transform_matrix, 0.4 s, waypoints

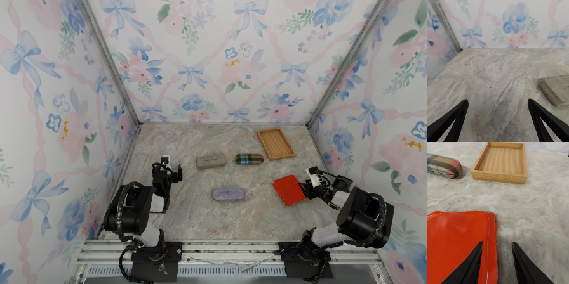R 299 -393 23, 72 27 -64, 35 -94 1, 46. L 367 298 71, 95 3 -31, 2 -100 -2, 93. Camera -126 88 875, 63 -1 -77, 0 -100 2
right matrix: 0.595 0.348 0.724 0.299 0.225 -0.937 0.265 -0.393 0.771 0.005 -0.637 0.023; gripper: 0.046
left matrix: 0.315 0.021 0.949 0.367 -0.017 -0.999 0.028 0.298 0.949 -0.025 -0.315 0.071; gripper: 0.093

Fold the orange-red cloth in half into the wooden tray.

right matrix: 0.611 0.352 0.709 0.296 0.220 -0.936 0.275 -0.388 0.761 -0.012 -0.649 0.016; gripper: 0.045
